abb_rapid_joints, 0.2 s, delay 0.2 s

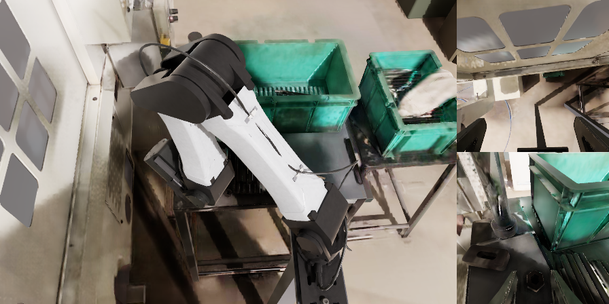R joints -31 136 32 53 62 46, 187 -477 90, -19 -91 -37, -98 20 2, 36. L joints 12 76 98 -84 6 11, 272 232 471, 49 -1 -87, -1 -100 0, 92. Camera 157 5 776, -1 -54 -84, -100 0 1
T_ROB_R: MoveAbsJ [-30.7,136.5,32.1,53.2,61.9,46.2], vmax, fine, tool0;
T_ROB_R: g_MoveTo 35.8;
T_ROB_L: MoveAbsJ [11.7,75.6,97.8,-83.7,6.4,10.8], vmax, fine, tool0;
T_ROB_L: g_MoveTo 92.2;

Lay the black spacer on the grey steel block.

T_ROB_R: MoveAbsJ [-23.9,123.0,34.7,12.7,60.4,77.6], vmax, fine, tool0;
T_ROB_R: g_MoveTo 37.3;
